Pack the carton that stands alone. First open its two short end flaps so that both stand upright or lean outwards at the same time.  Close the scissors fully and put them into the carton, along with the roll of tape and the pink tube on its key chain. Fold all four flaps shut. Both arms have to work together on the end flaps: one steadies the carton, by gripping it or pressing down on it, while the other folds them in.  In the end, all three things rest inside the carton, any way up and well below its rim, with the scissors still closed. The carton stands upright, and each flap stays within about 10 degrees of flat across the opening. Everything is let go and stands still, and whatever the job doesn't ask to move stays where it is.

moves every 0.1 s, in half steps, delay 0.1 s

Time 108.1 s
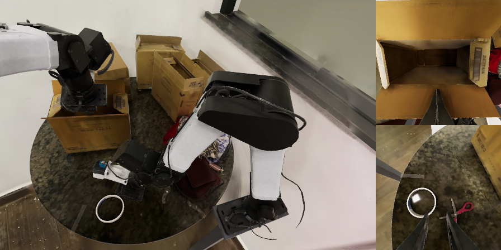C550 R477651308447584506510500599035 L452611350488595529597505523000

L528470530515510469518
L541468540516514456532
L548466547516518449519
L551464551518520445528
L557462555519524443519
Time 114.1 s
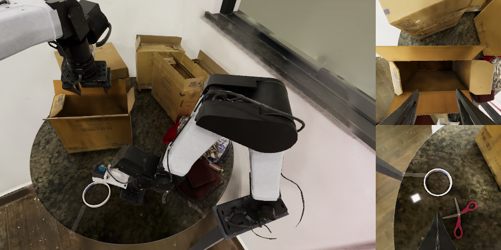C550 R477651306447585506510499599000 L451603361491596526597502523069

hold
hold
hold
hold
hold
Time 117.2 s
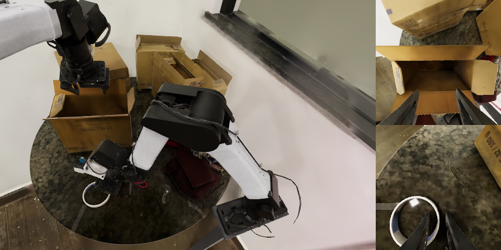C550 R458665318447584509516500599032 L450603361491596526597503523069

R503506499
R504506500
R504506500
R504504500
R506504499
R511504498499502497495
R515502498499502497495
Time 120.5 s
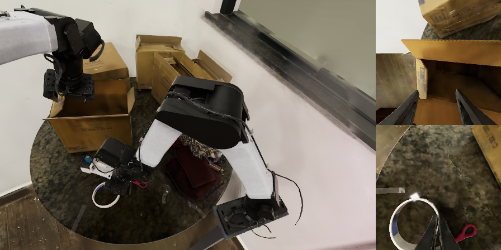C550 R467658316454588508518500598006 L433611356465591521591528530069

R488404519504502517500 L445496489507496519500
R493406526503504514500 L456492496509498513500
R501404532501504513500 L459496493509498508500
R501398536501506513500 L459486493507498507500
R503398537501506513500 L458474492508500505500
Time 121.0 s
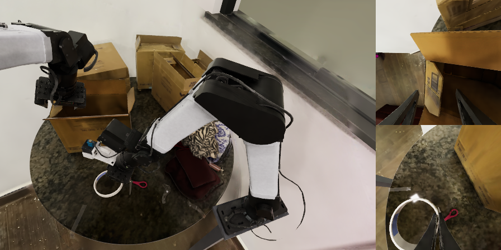C550 R470643321453588511522499598006 L426617355459589520589533531069

R503400537502506511500 L458464492508500505500
R493416529502504511500 L464464489507500507500
R488410530501504513500 L470462491507502504500
R485402535503504514500 L476464489506502502500
R489388543504504517500 L474464488
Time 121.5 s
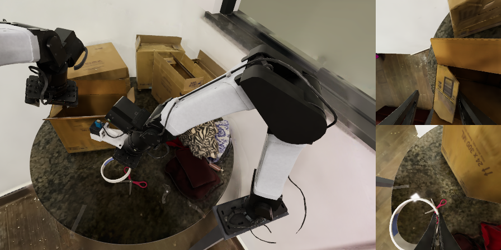C550 R476632326458590513528499596006 L421615355459588522589533532069

R482398536505502518500 L477466488506502499500
R483398534504502517500 L485472490505504492491
R487400532502502515500 L491480492506508483491
R491392537502504515500 L494484494507510478484
R486400534504504517500 L495486492507508481489
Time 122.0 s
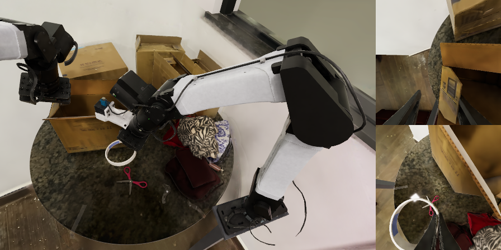C550 R480618333459590516534499594006 L419613355465591525591526531056

R486398534504502517500 L500486496508510479482
R489398533504502517500 L504488498511512476482
R494390539504504517500 L504490500511514471487
R490400531505502518500 L503486499511510476495
R492404540504502517500 L506484502510510480491
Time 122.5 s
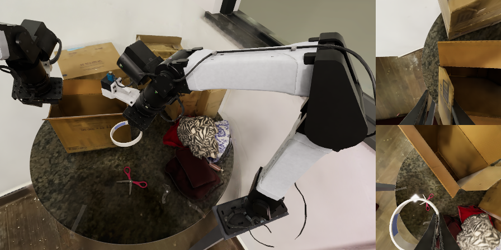C550 R484604340460590519540498592006 L418615355480594528595512527033

R498412548504502517500 L511482502511510483492
R501416555504504517500 L512482500510508485495
R502436568505504515500 L508480498509506489500
R502452572505502515500 L508478498507504493500
R500466578505502515500 L509476496507504497500
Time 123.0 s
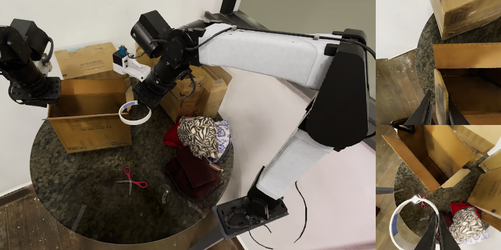C550 R490595350462590521546498589006 L420616356489595530597503524025

R500484585503502514500 L506476494506502499500
R495496587503502514500 L503476495506502499500
R492496587505500515500 L502476494
R485490573506498516500 L500476496
R479484567509496515500 L503476495506502499491
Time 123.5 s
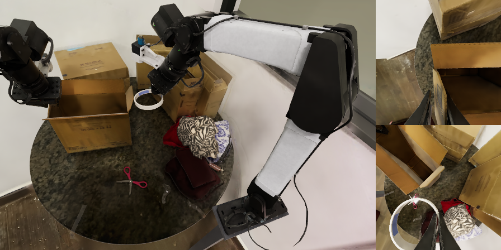C550 R497597363465591522552500585006 L421616356489595530597503524025

R476482561509496515500 L502478494504502500491
R476482561511496516500 L502488494503502499485
R476484556508496517500 L500498496500500500487
R477482552508496517500 L499506497497500501490
R471480546510496518500 L501508498
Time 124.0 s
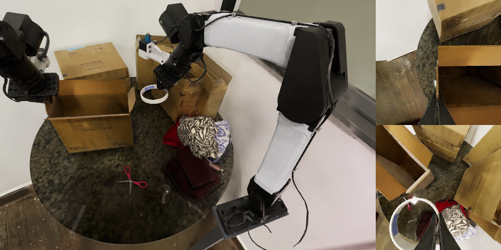C550 R501599372466592522554500584006 L421612356490594534597502524002

R470480540511496516500 L499508497
R470480540509496515500 L498508499
R471480543511496516500 L498508499
R471480546511496516500 L501508498
R471480538509496515500 L501508498
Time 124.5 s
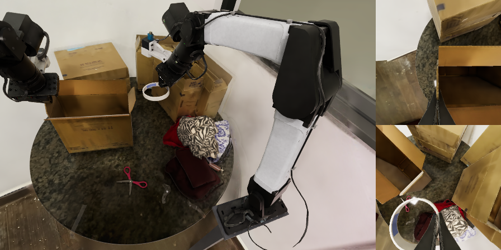C550 R502600375467592522555500584006 L421612356490594534597502524002

R467478534511496516500 L501508498
R466478528511494516500 L498506499
R465478525509494515500 L498506499
R465478525509494515500 L499506497
R465478525509496515500 L501506498
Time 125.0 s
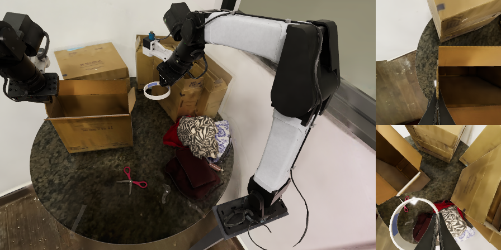C550 R501600376466591522555500584006 L421612356490594534597502524002

R469480523509496515500 L501506498
R478484519509498513500 L501506498
R484488514506498509500 L500506500
R492494509504500505500 L498506499
R497498505 L499506497
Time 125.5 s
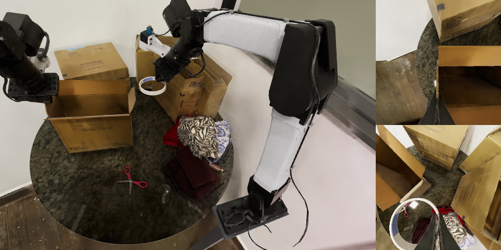C550 R498597379460588525553500585006 L421612356490594534597502524002

L501506498
L501506498
R503502499 L499506497
R503502499 L499506497
L501506498
L501506498
L499504497
L499506497
L499506497
L501504498
L499506497
L507478500
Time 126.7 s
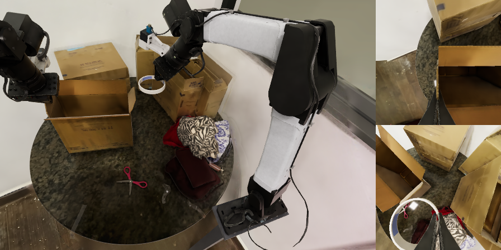C550 R497597379459588526553500585006 L421612356490594533597502524002

L513450501
L523426505
L533404504
L547394508507500500499
L550396508507498500499
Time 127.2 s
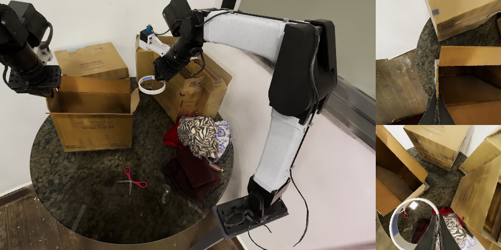C550 R497597379459588525553500585006 L425603358491595530598503522002

L554408508506496502499
L554416508506494502499
L554428508505492503499
L548436507505492503499
L540446504505492503499
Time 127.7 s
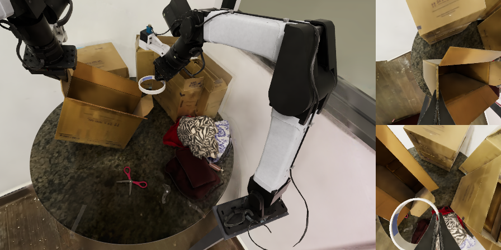C550 R497597379459588525553500585006 L438592361492595531598502520002

L519456500506492502499
L514460500508492503499
L513460501508494503499
L520460506509494501499
L522460507511496502499
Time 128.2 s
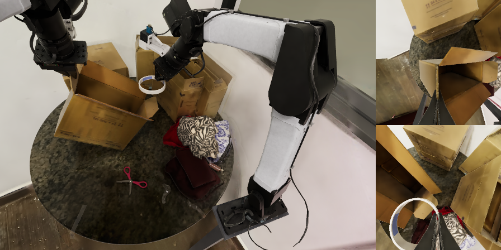C550 R498597379460588525553500585006 L443590361491595529598503522002

L517462506511496502499
L516462505511496502499
L515462507512496500499
L515464507512496500499
L508464505512496500499
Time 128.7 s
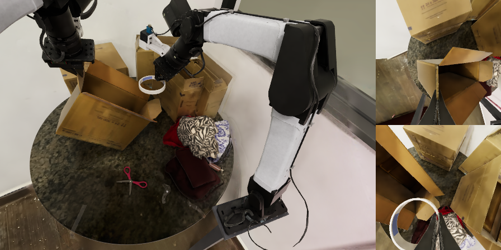C550 R498597379460588525553500585006 L447588362490595529598503522002

L504466505511496502499
L501466506511496502499
L500466504512496500499
L500468504512496500499
L500468504512496500499
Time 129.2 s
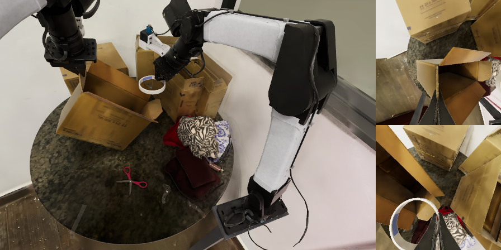C550 R498597379460588525553500585006 L447588362490595528597504522002

L500468504512498500499
L500468504512498500499
L500470504512498500499
L500470504510498499499
L500472504508500498499
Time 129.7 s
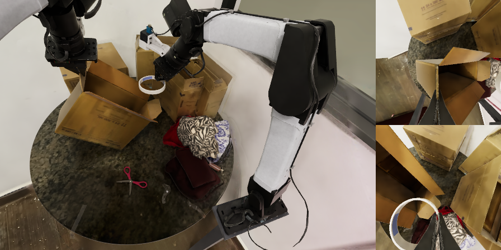C550 R498597379460588525553500585006 L447587362489595530597504524002

L499480502506500499499
L500490500
L499496497
hold
L501504498
